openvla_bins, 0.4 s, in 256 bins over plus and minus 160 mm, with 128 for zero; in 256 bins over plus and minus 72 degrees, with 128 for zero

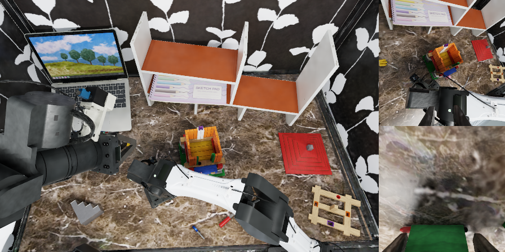R -78 228 788, -4 40 91, 88 -41 22, 75. L -128 36 472, 47 -12 88, 88 7 -46, 23. Camera 818, 1 -49 -87

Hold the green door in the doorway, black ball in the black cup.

128 128 128 128 128 128 188 128 128 128 128 128 128 62
